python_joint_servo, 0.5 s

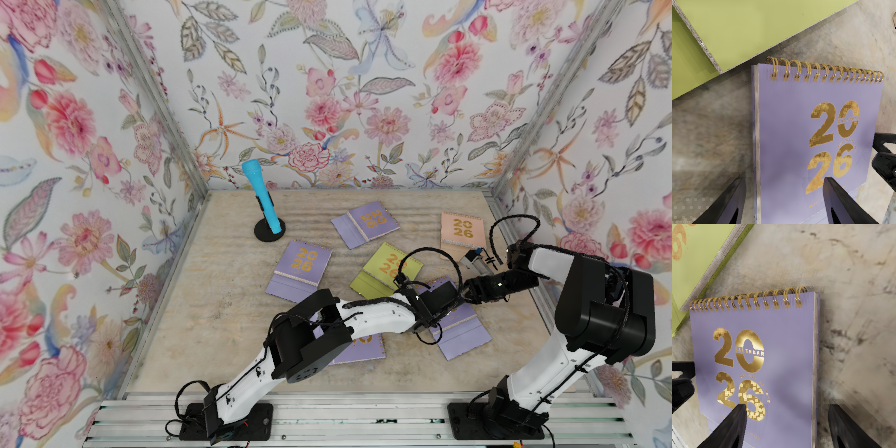R joints -21 107 60 -51 -33 -39, 297 -316 29, 10 55 -83, 30 -81 -50, 56. L joints -66 133 100 -26 -12 -90, 252 -196 30, 39 -38 -84, 34 -79 51, 53. Camera -61 60 798, 64 0 -77, 0 -100 0
right.servo_j([-0.359, 1.861, 1.054, -0.882, -0.581, -0.676])
right.gripper.move(0.056)
left.servo_j([-1.159, 2.313, 1.737, -0.459, -0.208, -1.573])
left.gripper.move(0.053)

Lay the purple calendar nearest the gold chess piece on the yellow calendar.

right.servo_j([-0.349, 1.853, 1.025, -0.863, -0.582, -0.664])
left.servo_j([-1.164, 2.328, 1.744, -0.455, -0.207, -1.569])
